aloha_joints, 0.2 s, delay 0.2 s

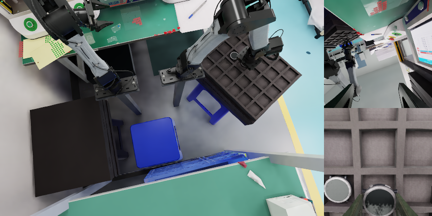R joints -93 114 50 -12 -9 -31, 13 -510 -68, 15 -26 -95, -87 -50 0, 46. L joints 22 105 66 -89 66 -29, 271 105 151, 12 -94 -32, 94 1 33, 66. Camera -314 -27 799, 21 -1 -98, -21 -98 -4
[0.381, 1.834, 1.156, -1.556, 1.157, -0.510, 0.71, -1.618, 1.982, 0.874, -0.204, -0.161, -0.543, 0.50]

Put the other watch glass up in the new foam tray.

[0.381, 1.834, 1.156, -1.556, 1.157, -0.510, 0.71, -1.609, 2.019, 0.875, -0.166, -0.158, -0.530, 0.38]
